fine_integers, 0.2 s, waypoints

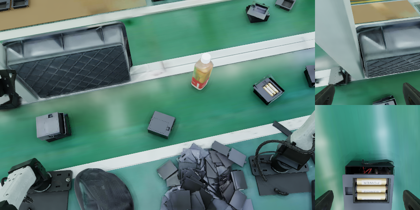R 344 -695 70, -1 -26 -96, -100 1 1, 94. L 269 463 298, 83 -1 -56, -1 -100 0, 94. Camera -148 7 884, 43 -1 -90, -7 -100 -2
34400,-69469,7026,20633,-20889,2685,9400,26864,46251,29843,27744,-69,14654,9400

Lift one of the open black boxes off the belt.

34278,-69440,6999,20619,-20876,2626,9400,26865,46250,29847,27743,-70,14656,9400
